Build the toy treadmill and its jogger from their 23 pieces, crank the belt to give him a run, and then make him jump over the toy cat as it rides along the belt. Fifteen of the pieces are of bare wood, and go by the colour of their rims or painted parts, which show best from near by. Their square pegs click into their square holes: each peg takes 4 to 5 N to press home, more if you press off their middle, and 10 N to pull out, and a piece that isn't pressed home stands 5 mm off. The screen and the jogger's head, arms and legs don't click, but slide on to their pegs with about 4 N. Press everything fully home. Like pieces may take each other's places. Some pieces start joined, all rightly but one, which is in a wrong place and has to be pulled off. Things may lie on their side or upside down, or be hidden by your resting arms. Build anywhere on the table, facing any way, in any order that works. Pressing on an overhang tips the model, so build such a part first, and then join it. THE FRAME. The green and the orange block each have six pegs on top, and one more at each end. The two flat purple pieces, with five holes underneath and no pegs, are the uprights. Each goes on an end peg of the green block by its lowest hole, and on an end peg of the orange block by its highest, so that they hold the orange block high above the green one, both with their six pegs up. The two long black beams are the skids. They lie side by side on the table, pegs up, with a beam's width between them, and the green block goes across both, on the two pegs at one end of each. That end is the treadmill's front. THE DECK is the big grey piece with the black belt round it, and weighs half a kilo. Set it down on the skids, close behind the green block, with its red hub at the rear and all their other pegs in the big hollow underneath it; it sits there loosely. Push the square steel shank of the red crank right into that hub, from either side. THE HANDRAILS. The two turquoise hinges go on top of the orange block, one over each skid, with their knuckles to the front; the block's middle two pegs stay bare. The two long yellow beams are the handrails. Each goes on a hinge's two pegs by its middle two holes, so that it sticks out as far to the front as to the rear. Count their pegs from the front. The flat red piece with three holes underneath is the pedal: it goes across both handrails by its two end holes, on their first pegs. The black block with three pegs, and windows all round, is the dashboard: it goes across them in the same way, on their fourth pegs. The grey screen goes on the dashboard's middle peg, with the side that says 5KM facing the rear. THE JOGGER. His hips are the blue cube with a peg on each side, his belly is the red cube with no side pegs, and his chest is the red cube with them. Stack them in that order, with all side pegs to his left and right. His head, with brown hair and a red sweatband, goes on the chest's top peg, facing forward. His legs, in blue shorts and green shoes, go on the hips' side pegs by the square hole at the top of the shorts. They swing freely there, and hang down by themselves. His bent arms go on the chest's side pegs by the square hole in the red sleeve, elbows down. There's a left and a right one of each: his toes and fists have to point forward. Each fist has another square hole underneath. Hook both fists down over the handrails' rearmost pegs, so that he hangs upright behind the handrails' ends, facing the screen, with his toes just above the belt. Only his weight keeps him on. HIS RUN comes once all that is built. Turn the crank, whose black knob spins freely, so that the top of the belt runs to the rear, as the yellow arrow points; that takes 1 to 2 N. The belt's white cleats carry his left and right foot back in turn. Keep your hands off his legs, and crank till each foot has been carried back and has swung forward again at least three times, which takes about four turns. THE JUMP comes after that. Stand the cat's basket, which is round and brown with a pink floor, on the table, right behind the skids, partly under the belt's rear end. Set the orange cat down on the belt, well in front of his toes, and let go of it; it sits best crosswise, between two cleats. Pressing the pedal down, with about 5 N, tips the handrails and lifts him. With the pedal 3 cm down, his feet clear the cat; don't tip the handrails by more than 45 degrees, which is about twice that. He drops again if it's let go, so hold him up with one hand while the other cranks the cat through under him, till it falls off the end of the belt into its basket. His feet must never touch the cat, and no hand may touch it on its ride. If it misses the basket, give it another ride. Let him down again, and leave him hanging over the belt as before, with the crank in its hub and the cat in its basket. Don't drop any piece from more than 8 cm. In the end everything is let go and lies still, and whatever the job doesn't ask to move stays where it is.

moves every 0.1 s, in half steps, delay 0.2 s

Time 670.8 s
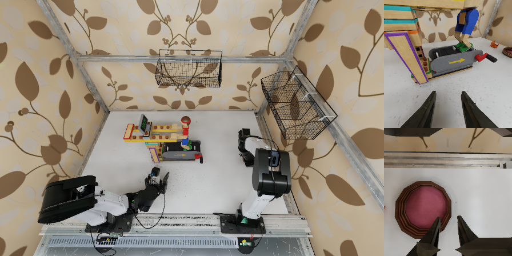C551 R584706346550587500500500400032 L461693331532528591594500467048

hold
R509514501
R516524502
R518528503
R519530508
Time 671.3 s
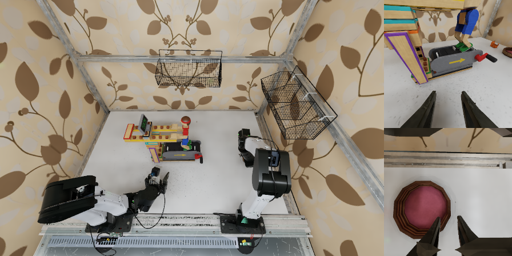C551 R584707345550587500501500400032 L461693331532528591594500467048

R523530509
R521532508
R520528507
R518528506
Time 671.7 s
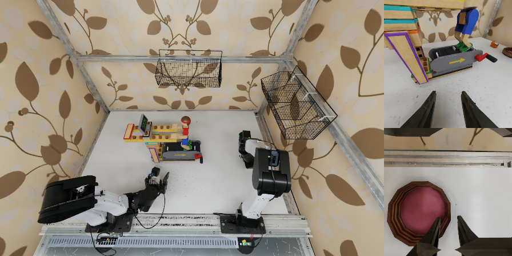C551 R586710346550587501500501400032 L461693331532528591594500467048

R518526506
R518528506
R515524506
R512518504
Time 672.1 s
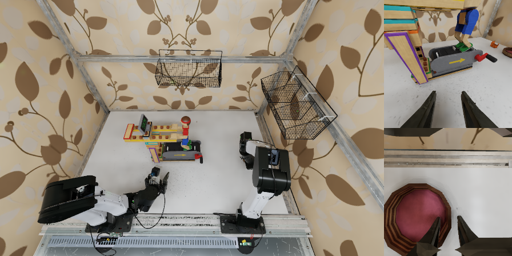C551 R587712346550586501500501400032 L461693331532528591594500467048

R509514504
R509512501497498500467
R509512501497498500467
R509512501497498500488
